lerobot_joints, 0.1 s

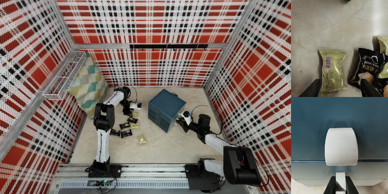R joints -1 72 21 17 -44 -25, 307 -194 112, 62 69 -39, 74 -67 -1, 13. L joints -11 130 106 -67 20 82, 414 164 47, -8 -33 -94, -100 7 6, 61. Camera -120 49 895, 64 0 -77, 0 -100 0
{"right_j1.pos": -0.7, "right_j2.pos": 72.4, "right_j3.pos": 21.4, "right_j4.pos": 17.3, "right_j5.pos": -44.0, "right_j6.pos": -24.6, "right_grip.pos": 15, "left_j1.pos": -11.4, "left_j2.pos": 129.8, "left_j3.pos": 106.2, "left_j4.pos": -67.3, "left_j5.pos": 19.9, "left_j6.pos": 82.3, "left_grip.pos": 69}

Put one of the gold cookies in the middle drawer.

{"right_j1.pos": -1.0, "right_j2.pos": 72.2, "right_j3.pos": 21.5, "right_j4.pos": 16.1, "right_j5.pos": -44.9, "right_j6.pos": -25.6, "right_grip.pos": 5, "left_j1.pos": -11.8, "left_j2.pos": 130.8, "left_j3.pos": 103.6, "left_j4.pos": -60.5, "left_j5.pos": 19.5, "left_j6.pos": 80.3, "left_grip.pos": 70}
